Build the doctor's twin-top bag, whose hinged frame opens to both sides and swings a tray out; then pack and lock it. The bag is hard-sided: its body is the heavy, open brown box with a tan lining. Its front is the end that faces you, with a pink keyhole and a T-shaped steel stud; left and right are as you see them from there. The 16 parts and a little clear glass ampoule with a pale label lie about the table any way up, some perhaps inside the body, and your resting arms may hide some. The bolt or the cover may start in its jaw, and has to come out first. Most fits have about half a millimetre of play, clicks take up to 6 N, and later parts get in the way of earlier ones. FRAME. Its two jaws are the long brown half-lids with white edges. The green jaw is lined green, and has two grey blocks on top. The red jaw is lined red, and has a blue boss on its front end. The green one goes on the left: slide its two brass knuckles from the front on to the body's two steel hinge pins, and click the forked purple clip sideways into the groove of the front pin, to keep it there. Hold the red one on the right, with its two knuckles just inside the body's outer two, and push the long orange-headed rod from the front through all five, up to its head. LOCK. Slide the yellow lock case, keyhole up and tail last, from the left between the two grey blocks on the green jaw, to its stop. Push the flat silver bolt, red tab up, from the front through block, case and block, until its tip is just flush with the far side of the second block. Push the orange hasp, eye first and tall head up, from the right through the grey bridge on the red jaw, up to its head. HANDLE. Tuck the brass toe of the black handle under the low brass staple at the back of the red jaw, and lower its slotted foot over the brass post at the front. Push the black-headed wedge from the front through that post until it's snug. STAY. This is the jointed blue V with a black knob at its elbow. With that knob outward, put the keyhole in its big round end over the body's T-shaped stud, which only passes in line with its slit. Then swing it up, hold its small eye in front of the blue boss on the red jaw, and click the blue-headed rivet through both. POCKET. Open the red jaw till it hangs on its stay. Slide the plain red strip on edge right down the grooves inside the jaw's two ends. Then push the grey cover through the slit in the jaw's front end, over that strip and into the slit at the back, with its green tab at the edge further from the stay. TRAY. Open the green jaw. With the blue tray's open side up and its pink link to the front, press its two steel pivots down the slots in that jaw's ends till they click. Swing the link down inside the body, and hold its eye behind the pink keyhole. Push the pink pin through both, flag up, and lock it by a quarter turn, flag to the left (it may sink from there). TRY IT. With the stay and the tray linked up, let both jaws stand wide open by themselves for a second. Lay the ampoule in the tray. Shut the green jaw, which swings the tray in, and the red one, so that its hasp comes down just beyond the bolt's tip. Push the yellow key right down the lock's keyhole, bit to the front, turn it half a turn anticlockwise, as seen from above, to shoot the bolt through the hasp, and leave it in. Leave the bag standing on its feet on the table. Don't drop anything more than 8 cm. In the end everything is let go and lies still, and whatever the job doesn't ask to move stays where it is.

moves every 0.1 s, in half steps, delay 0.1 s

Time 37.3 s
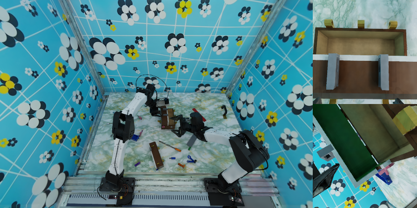C549 R523692365418541541514583446092 L506691391555584503503501400074

R493492497504496495500 L491490501
R488484496507492493500 L482480502
R478472495515486486500 L469464504501496502500
R467456493521478481500 L460454505
R450448485535466473500 L431452504499482503500
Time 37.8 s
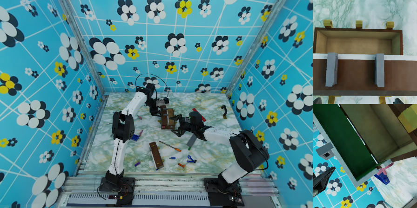C549 R521691365418543539519583448092 L505689390554584502504500400074

R442448478542456465500 L407450504499470506500
R435456466549444458500 L395454497498460508500
R433468460554438455500 L393456494498456511500
R433488453555434452500 L397466493498454511500
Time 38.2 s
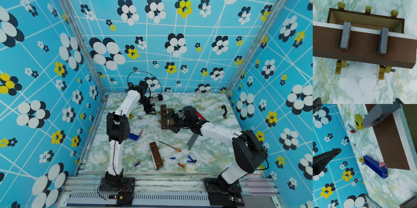C549 R510681363416546530539588474092 L494683390553585507517498401074

R439510447554432450500 L399476492498452511500
R443520442555430452500 L398484490498450511500
R446518440556426454500 L398482490499450510500
R449520438556424458500 L401480491502450511500
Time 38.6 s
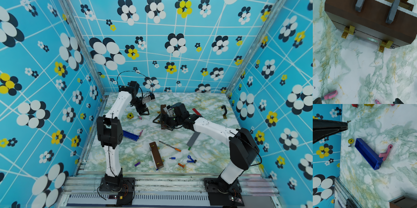C549 R497679355420558514559578521092 L478679385546588515541494409074

R451522436557422463500 L401482488502450511500
R455530431555420467500 L404486484502450511500
R458534429554418469500 L403490480502450511500
R461538425553416472500 L405492476502450511500
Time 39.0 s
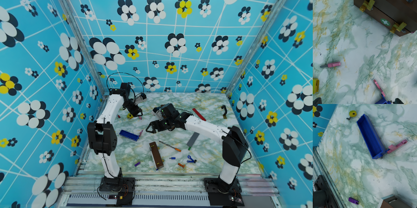C549 R488681347425566503555560558092 L466677381540589521559493420074

R463540426553414475500 L407494475504448509500
R467544424551412479500 L410496473505448511500
R470548422547410481500 L411498470505448511500
R475554418547410484460 L413502469505448511500
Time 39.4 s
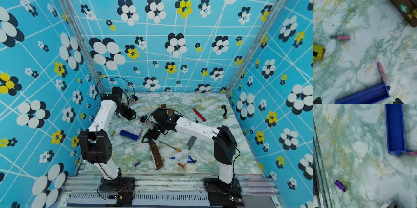C549 R480686336434574491528536589092 L454677374531591528576493436074

R478558416545408485460 L413504466504448509500
R482564414543406489460 L414508463504448509500
R485568414541406490478 L417508461504448509500
R491568424533416492487 L422510461507448510500
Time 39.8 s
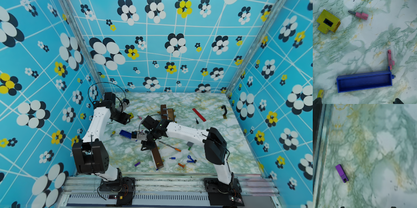C549 R475695323445581480486515598038 L444678366522592533590494456074

R495564434529424493500 L423512459507448510500
R499552451521440496500 L426514460507450510500
R502546463517452496500 L427516462507450510500
R506536472511468498500 L437514470507458510500
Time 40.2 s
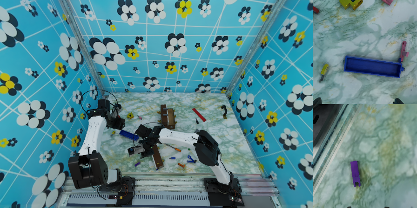C549 R472705314455585474453502588031 L435681356513592537597495478074

R506532480505480497500 L446512476507464510500
R507528486502488496500 L455506486507472510500
R510532486498492494500 L460506490505476508500
R512530485497496492500 L467502498505484508500
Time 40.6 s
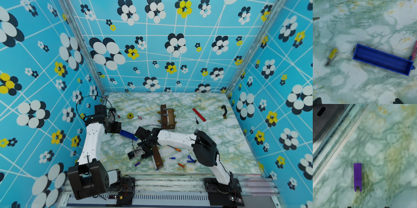C549 R472708313456586474444496583031 L430683351506592539600496493074

R512526485496496493500 L471500503505488508500
R512520485496498493500 L476498506505492508500
R512518485496498493500 L476498506504492509500
R512518485496498493500 L477500505504492509500
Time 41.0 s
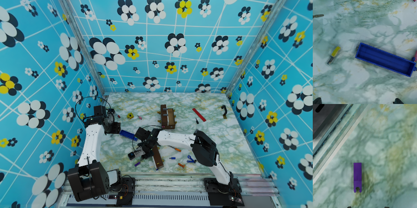C549 R472709313456586474444496582031 L429684350505592539600496496074

R512516485495498492500 L476500504504492509500
R512516485495498492500 L479500504504494509500
R512514485495498492500 L479500504503494508500
R512514485495498492500 L479498504503494508500
R512514485495498492500 L479498504504494507500
R512514485495498492500 L479498504504494507500
R512514485495498492500 L479498504504494507500
R510512486496498493500 L480498506504494507500
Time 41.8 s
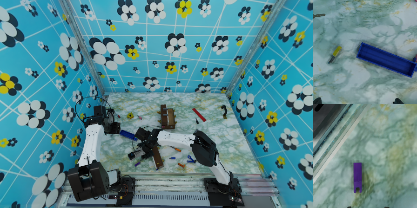C549 R472710313456586474443496582031 L429684350504592539600497497074

R508508487497498495500 L480498506503496508500
R504502492 L483498504503496508500
R504500495 L485498503503496508500
R505500497 L485498503503496508500
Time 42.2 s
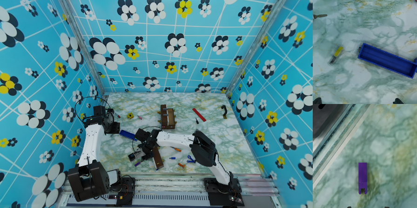C549 R473711312458587473443498582031 L428684351503592540600497498074

R503500498 L486498504503496508500
R502500496 L486498504503496505500
R502500496 L488498503503498505500
L488500503503498505500
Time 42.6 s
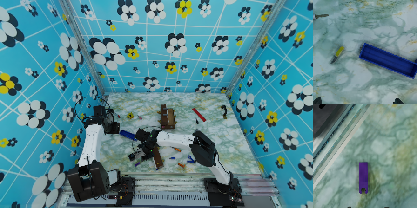C549 R473711312458587473443498582031 L428684351503592540600498498074

L488500503503498505500
L488500503503498505500
L488498503503498505500
L488498503503498505500
L489498502503498505500
L489500502
L489500502
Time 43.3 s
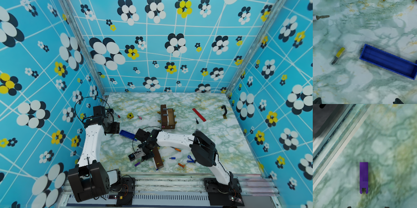C549 R473711312458587473443498582031 L428684351502591540600498498074

L489500502
L489500502
R497510495 L491500501
R495518492498498501500 L491500501
R490528488 L491498501
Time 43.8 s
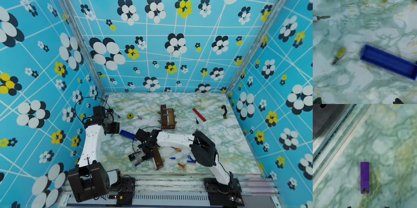C549 R473711311459587472443499582031 L428684351502591541600498499074

R485532488498496501500 L493498500
R483528492 L494498502
R482520495 L494498502
R482510498 L494498502
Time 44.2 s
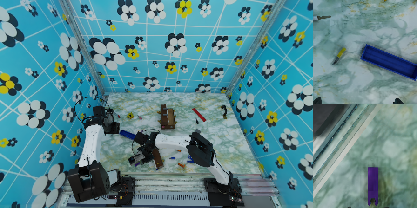C549 R473717309461587471441501581031 L427684351502591541600499499074

R482508498 L494498502
R482510498 L494498502
R483514497 L494498502
R486512497 L494498502
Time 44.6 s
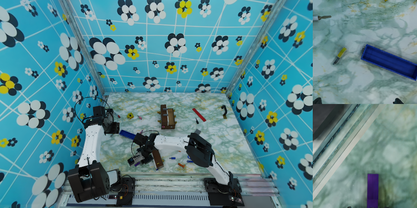C549 R471718308461587471440500580031 L427684351501591541600499499074

R488508500 L496498501
R489502502
R492502503
R492502503
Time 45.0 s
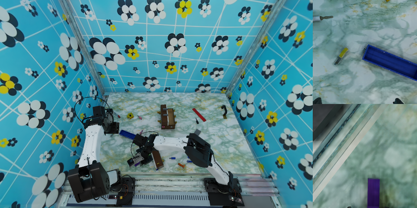C549 R470720308460587471440499580031 L427683351500591541600500499074

R492500503
R492500503
R494502502
R494502502
R494502502
R494502502
R494502502
R494502502
R496502501
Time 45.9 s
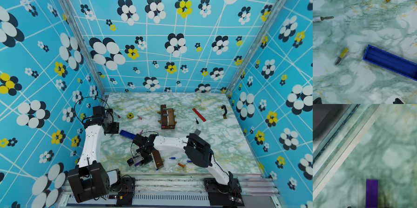C549 R470720308460587471440499580031 L427683351500591541600500499074

R496502501
R496500501
R496500501
R496500501
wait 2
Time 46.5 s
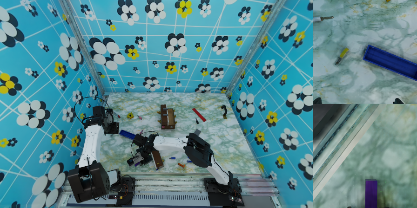C549 R470720308460587471440499580031 L427683351500591541600500499074

hold
hold
R500500500500500500469
R500500500500500500469
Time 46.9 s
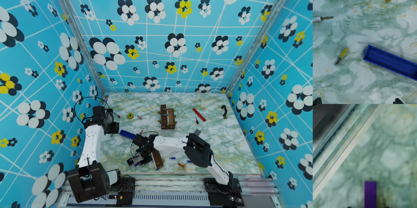C549 R470720308459587471441499581021 L427683351500591541600500499074

R501500502500500500488
R501500502500500500490
R500500500500500500490
R500500500500500500490
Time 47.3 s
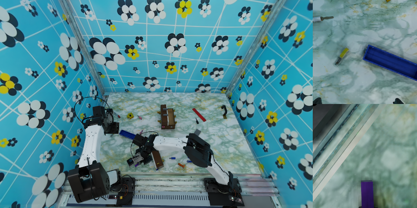C549 R470720308459586471441499581010 L427683351500591541600500499074

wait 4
R501486502 L508498504499504498500
R501474502 L518494510498508497500
R508452504 L530488516499516491500
R512428507504500502490 L541484523498522489500
R530410509509502506490 L556482528496530483500
R548394514515502512490 L567482525495534482500
R563386516520502516490 L570480523496536479500
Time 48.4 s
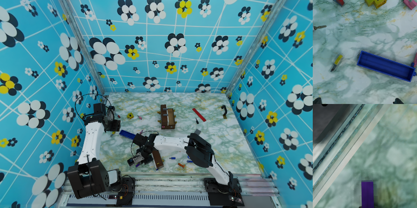C549 R472716307461587470441501581010 L430680355506591542600497491074

R545412518518502512490 L556486513495528482500
R544424531520502513490 L558486512495528482500
R549432538524502511490 L563486512494530480500
R567426540528504510490 L571480518496534479500
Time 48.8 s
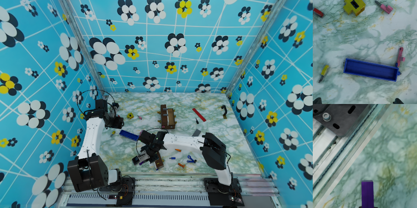C549 R480705307456586474441495581010 L436677358517590541597491479074

R546426537525502512490 L557486510495528482500
R542420539526502514490 L560486508495528482500
R547424543528502513490 L564484506494530480500
R562424548531504511490 L574478511495534477500
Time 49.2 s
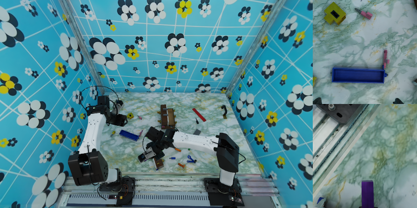C549 R487696310452586482443485581010 L443675361527588538593485467074

R548434540527504509490 L559484507494528480500
R546428541528504510490 L560486504494528480500
R552432543529504507490 L566484502495530477500
R565426551532504508490 L575478506496534476500
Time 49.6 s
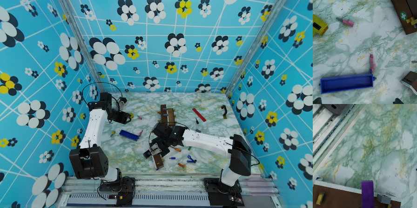C549 R493688315447584490445475580010 L449672364538586535588479457074

R552436543528504506490 L562482503496528479500
R549434542528504506490 L562482500496528479500
R553436544529504505490 L567480499495530477500
R560426551532506505490 L578474502495534474500
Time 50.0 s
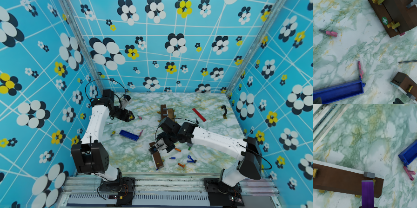C549 R499680320444583500447465578010 L456668366547583531580474446074

R550434546529506505490 L563482497493526478500
R547430546529506505490 L562482495495526477500
R547428550532506505490 L565478493494528476500
R552412561538508506490 L574472497494532473500
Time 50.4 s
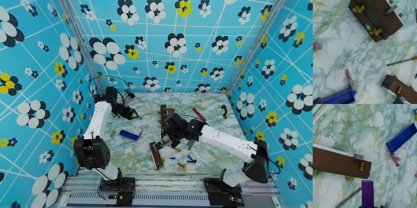C549 R506673326443582509450457575010 L464665368557578525570468437074

R543416551533506507490 L563480494494526476500
R540412553536506507490 L563480490494526476495
R542416556537508505490 L564478489492528474495
R549410568539510505490 L574470492496532472494
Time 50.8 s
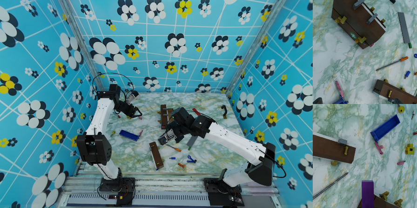C549 R510666333441579519452448571010 L470662369565573520562464430071

R541418555534508504490 L561478491494526476494
R538414554537508505490 L561478487492526474494
R537414557538510504490 L563474487493526471494
R541406569541512504490 L573468488495530470494
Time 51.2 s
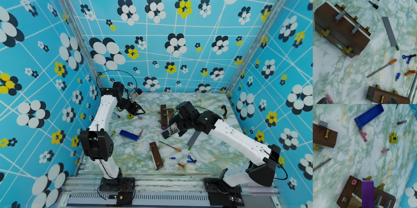C549 R514658341441575529455439566010 L477658370573567513550461423063

R537418557535512503490 L561476487492524474494
R531416561537512502490 L559476485492524474494
R526418569539514501490 L559472485493526471494
R526410583543516500490 L569468486494530468494
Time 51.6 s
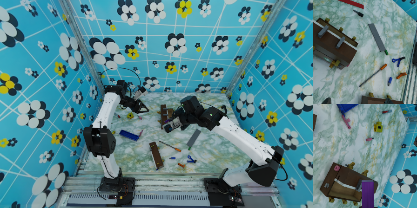C549 R517650348442570541458431559010 L484654370579561506539458418054

R523428571536514500490 L558476486491524472494
R508450574535514499490 L557474482490524471494
R499464575533514500490 L556472480490524471494
R493464581535516499490 L562468481492524469494
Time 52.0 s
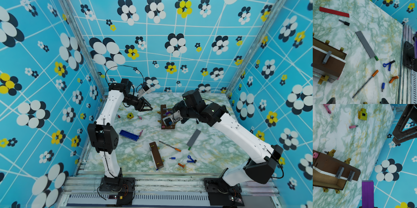C549 R518645357444565551460425552010 L491651370585553499526456414045

R500460565530514502490 L551478483491520475494
R507466548527512504490 L546484482489516479494
R511470531523510506490 L541488485490512481494
R514482525519510504490 L541490485488512482494
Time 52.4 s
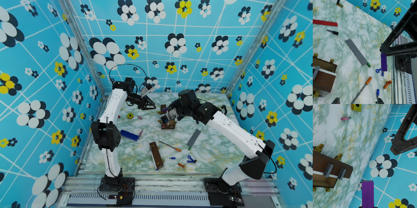C549 R515646364446563557460422548010 L497648369589546493516456412037

R518488520517508503490 L539492486489512483494
R518476517518508505490 L534496490488510486494
R517470515518508505490 L533500492490508488494
R519466514519508507490 L533500492490506488495
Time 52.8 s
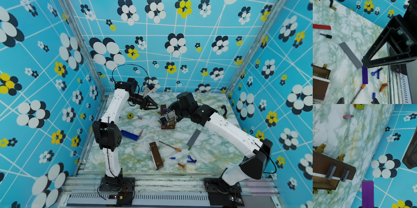C549 R515652365448563557459423549010 L500647368590543489511454412028

R518464512519508507490 L533502492491504489500
R519468511516506506490 L532506491489504490500
R518460512516506506490 L527500490489504490500
R518456512516506506490 L521490489493504490500
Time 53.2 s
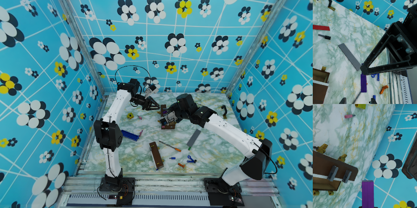C549 R515654365448563557459422548010 L503649369590542488510453412025

R519452511516506506490 L517486486493504490500
R518454510516506506490 L515488483492504491500
R518454510516506506490 L516486480492506491500
R518456510516506506490 L516486480492506491500
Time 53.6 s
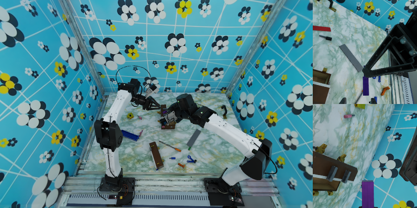C549 R515654366448563558460422548010 L503650369590542489511454412025

R520456508516506506490 L516484480492506491500
R520454508515506505490 L516484480492506491500
R520454508515506505490 L516484480492506491500
R518452510515506505490 L516484480492506491500
